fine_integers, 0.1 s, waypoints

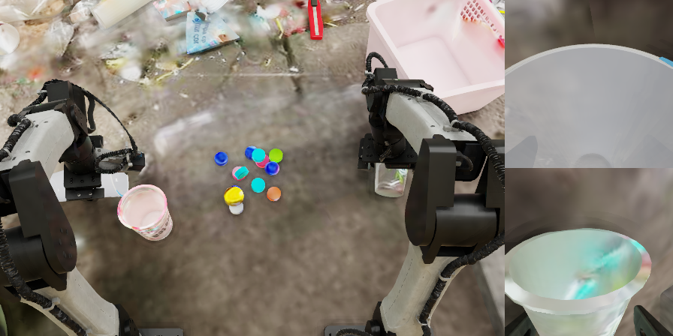R 343 -300 42, -10 -36 -93, -21 -91 37, 78. L 326 335 41, 0 16 -99, -99 -14 -3, 86. Camera -6 6 817, 41 -1 -91, -1 -100 0
34349,-30024,4154,27489,-3199,-816,7809,32649,33523,4075,-22825,19693,1513,8595

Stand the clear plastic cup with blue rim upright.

34161,-29890,3121,27536,-3103,-730,7092,32370,33497,3675,-22829,19778,1645,7915
